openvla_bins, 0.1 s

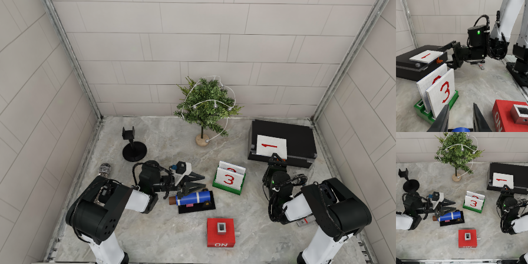R 308 123 958, 16 -61 77, 4 -78 -63, 73. L 14 178 833, 99 -4 11, 10 76 -64, 30. Camera 922, 1 -65 -76

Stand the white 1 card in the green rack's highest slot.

129 129 133 126 129 128 197 128 128 128 128 128 128 83
